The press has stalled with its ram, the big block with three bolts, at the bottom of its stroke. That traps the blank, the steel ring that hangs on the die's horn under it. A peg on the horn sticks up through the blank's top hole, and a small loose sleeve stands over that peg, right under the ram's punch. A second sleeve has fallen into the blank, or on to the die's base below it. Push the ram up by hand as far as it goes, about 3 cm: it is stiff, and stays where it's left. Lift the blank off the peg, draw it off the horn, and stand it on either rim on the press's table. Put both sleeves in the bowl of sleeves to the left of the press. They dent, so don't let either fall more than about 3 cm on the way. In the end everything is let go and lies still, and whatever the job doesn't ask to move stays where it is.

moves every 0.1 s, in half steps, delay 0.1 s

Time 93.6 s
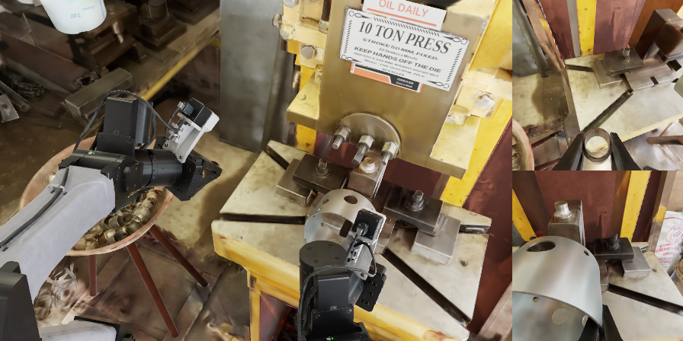C549 R547653342552535578584498445004 L480648379559560554572491431026

R536548428445506536498 L348600578481412519490
R534550422443508540498 L345596577484412519490
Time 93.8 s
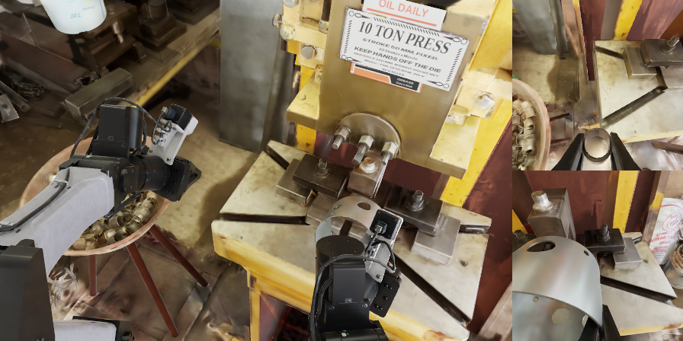C549 R551654339551545573582499443004 L470657384544567560585490448026

R532556419434510550498 L348582585488414519490
R528562412429512556498 L349572591494418518490
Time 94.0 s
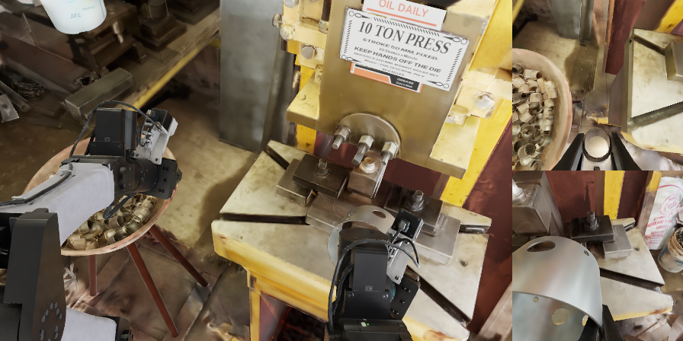C549 R557655334549560564580500440004 L456667390523575562596493472026

R525558411423512562498 L355570592498430515490
R519558408421510566498 L356564598502440515490
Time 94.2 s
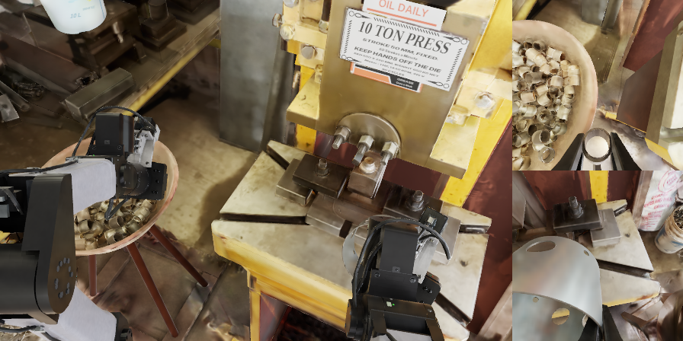C549 R561655331545570556577501436004 L449675393513579560599495486026

R510550409421510570498 L370568594505458511490
R505540410424510571498 L385578583504474507490
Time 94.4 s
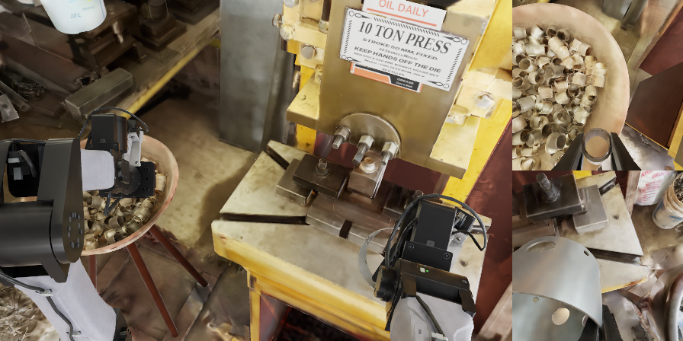C549 R568657327535586538571502430004 L437684400500582557600498503026

R502536419428510570498 L415584560505484504490
R499534426430510569498 L440586540505490504490
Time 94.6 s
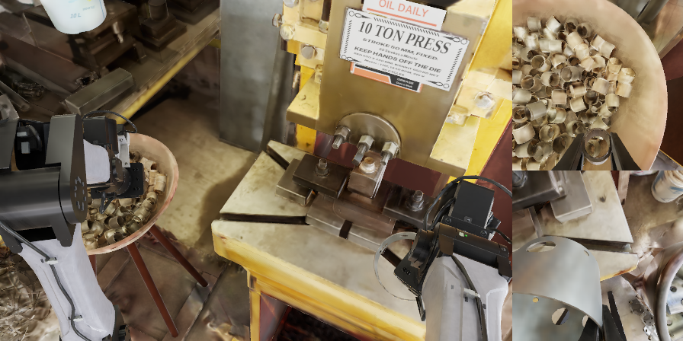C549 R571658325528592527568501427004 L431691403497583555600498508026

R499540449436510561498 L468566520506494506490
R499542468444510554498 L481550512504496507490
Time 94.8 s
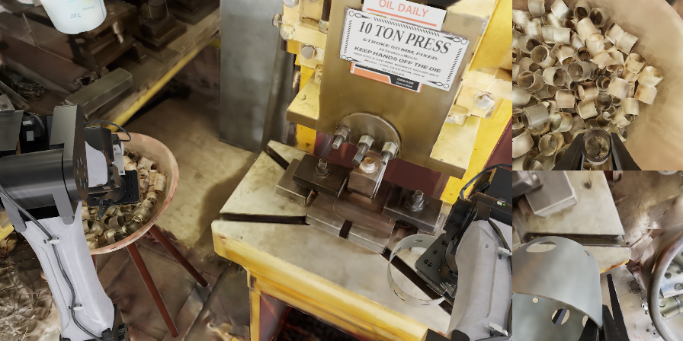C549 R576659325517597515564500423004 L428699404496585553599498511026

R497544483454508543498 L484524508506498506490
R495542491461508536498 L485514502503498505490
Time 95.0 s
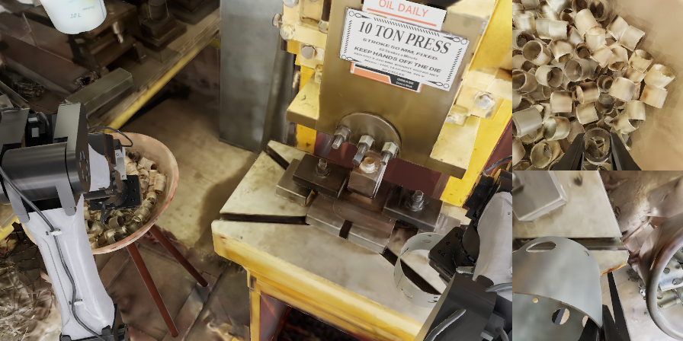C549 R581663328509600504562498421004 L427703405496584554599498511026

R491536489470506528498 L487510498503498505490
R489530486476504522498 L488512496
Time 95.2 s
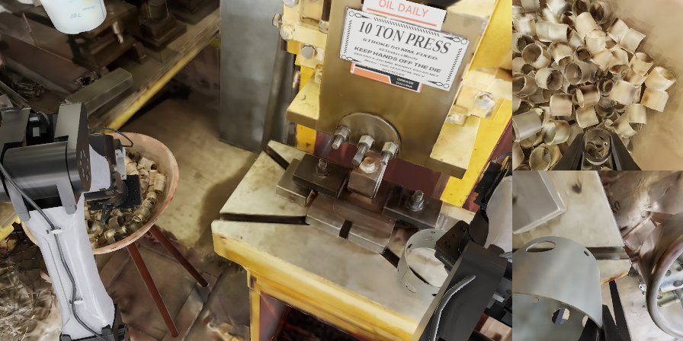C549 R584665331507600502561497421004 L427702406496584555599498511026

R477520470478504521498 L487512494
R471514461479504520498 L488514491
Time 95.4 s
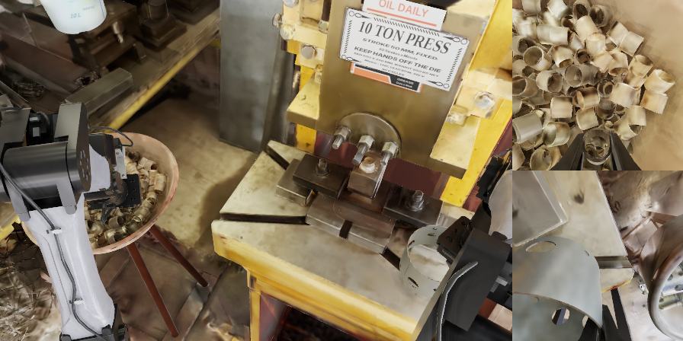C549 R585667334506600501561497421004 L427702406496583556599498511026

R467512454479504520498 L490516487
R466514453478502521498 L491512489
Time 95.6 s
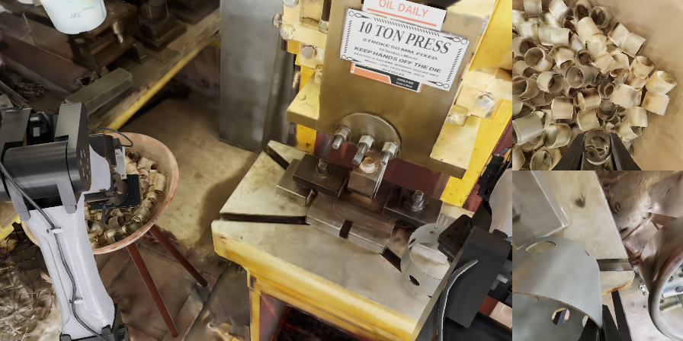C549 R586667334506600501561497421004 L427703406495583556599498511026

R464514454478502521498 L494506494
R464514454478502521498 L496500500
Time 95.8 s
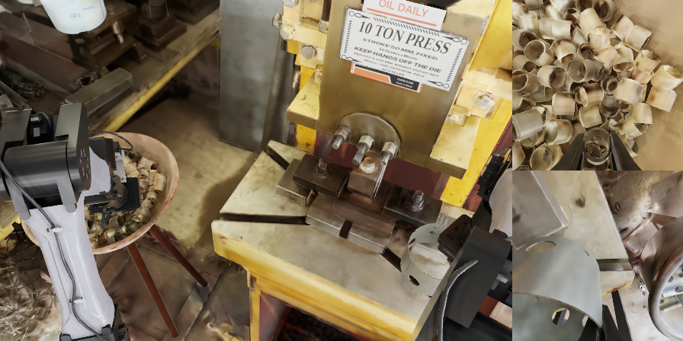C549 R586667334506600501561497421004 L426704405494583555599499512026

R467512454479502520498
R470508460482502516498
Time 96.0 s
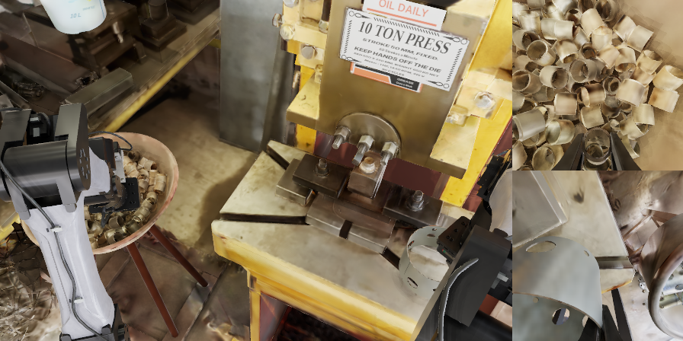C549 R585668333504600499561497421004 L426704405494583555599499512026

R474504466484502512498
R479502473487500510498
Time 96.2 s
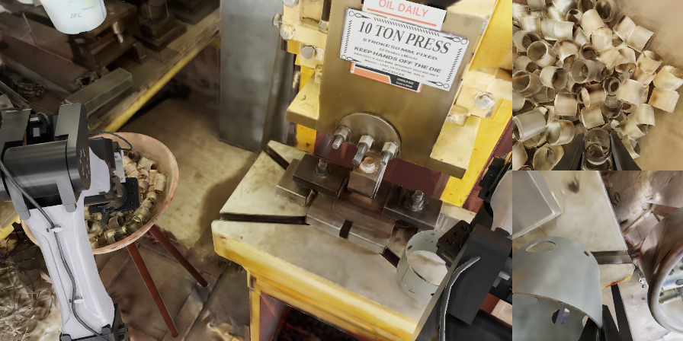C549 R584668331501600496560496420004 L426704405494583555599500512026

R483502480491500508498
R489500486493500504498
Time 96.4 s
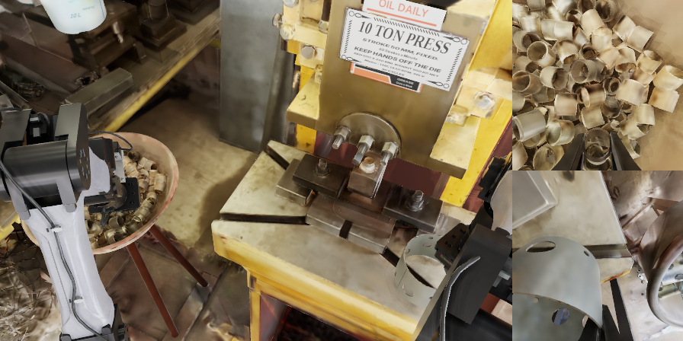C549 R582668330499600494560496420004 L426704405494583555599500512026

R493500493
hold
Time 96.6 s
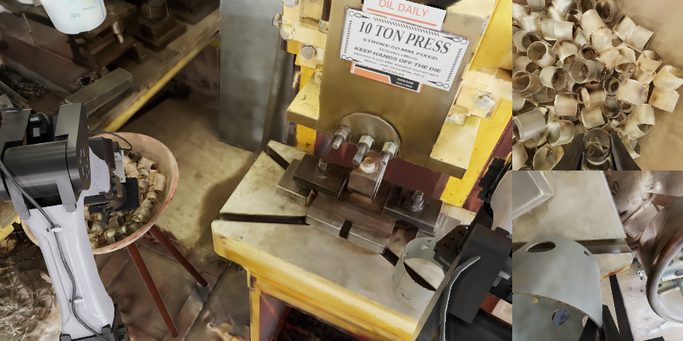C549 R582668329498600492560495420004 L426704405494583555599500512026

hold
hold
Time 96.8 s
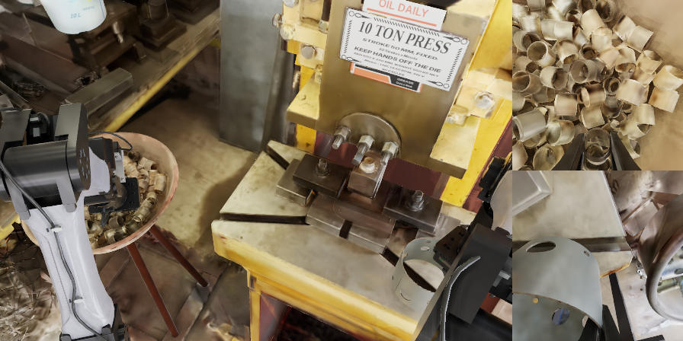C549 R581668329497600492560495420004 L426704405494583555599500512026

hold
R504510507 L500500500500500500518
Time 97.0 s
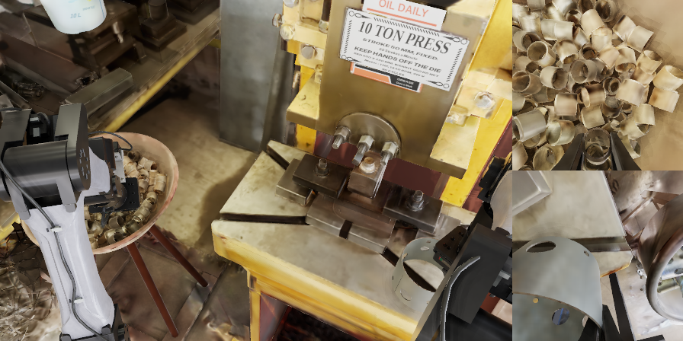C549 R581668329497600492560495420004 L426704405494583555599500512026

R508520514503500498498 L500500500500500500518
R513536518 L501502497497500499513
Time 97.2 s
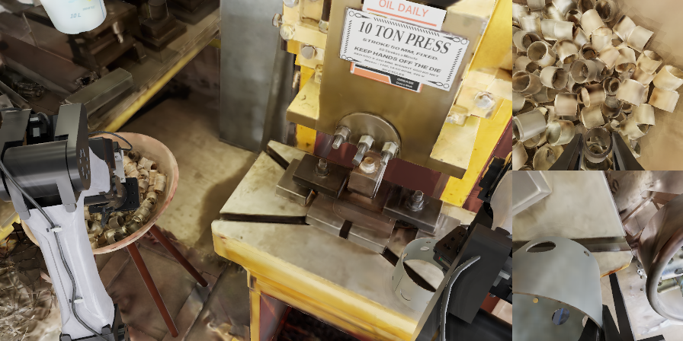C549 R581669328497600491560495420004 L426704405494583555599500512042

R515548524
R513548520 L503492486494500499500
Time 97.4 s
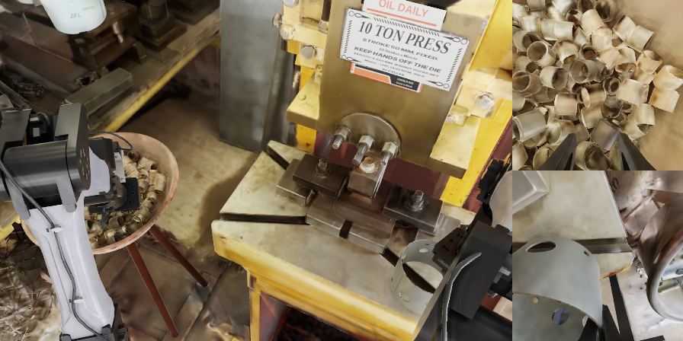C549 R582670329497600491560495420004 L426704405494583555599500512042

R508546514503500498498 L506482475489500497500
R505532509 L509456466489502497500
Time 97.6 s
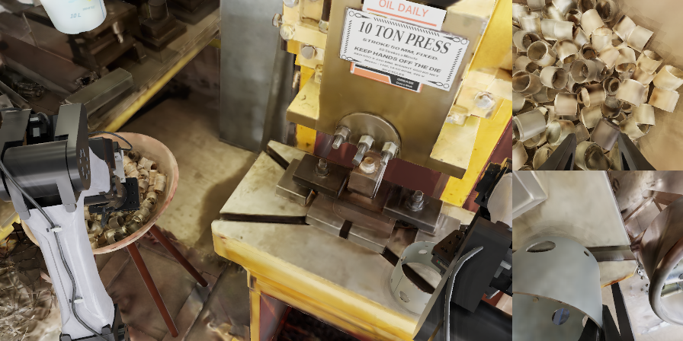C549 R582674330497599491560494420004 L426704405494584554599500512042

R505520509 L515426463491502496500
R503516508 L520390457499508498505
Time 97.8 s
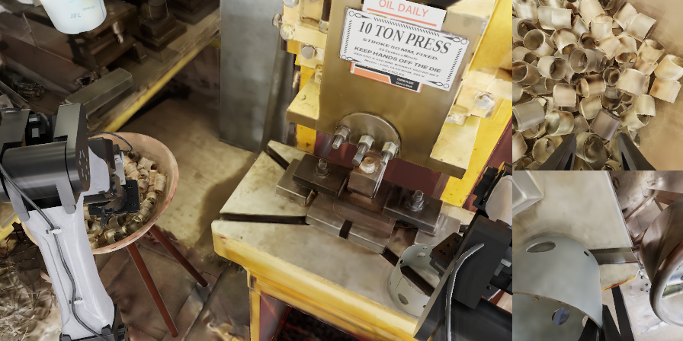C549 R582675330496599490560494420004 L426703402494586552599500512042

R501514506 L528378443501512497505
R503512505503498498538 L532382431502516499509
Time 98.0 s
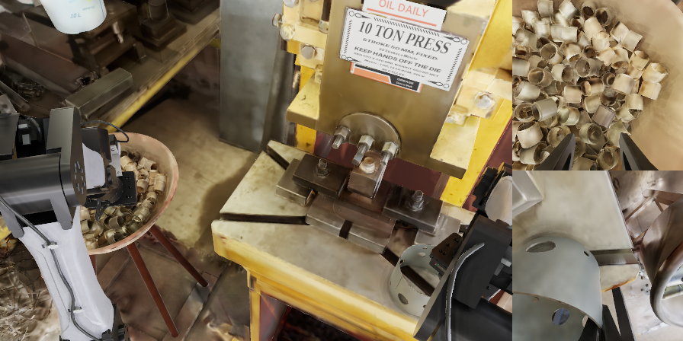C549 R582675330496599490560494420004 L426690401493583555599501511047

R504510507503500498538 L537390427502518496507
R503510505503500498524 L538404436502518496508
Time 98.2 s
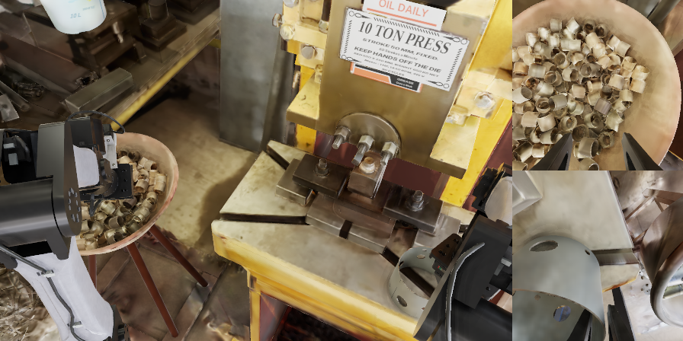C549 R582675330496599490560494420028 L427683398493582557600502509051

R502510503 L536414445504518495505
R500496500500498500500 L530438460503514493500
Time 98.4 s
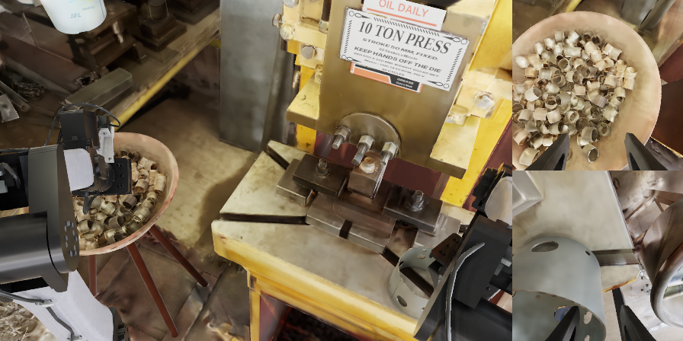C549 R582676330497600491560495420040 L428674395495580560600502506056

R495480496 L525456473501512494500
R498452497 L521474480500508493500
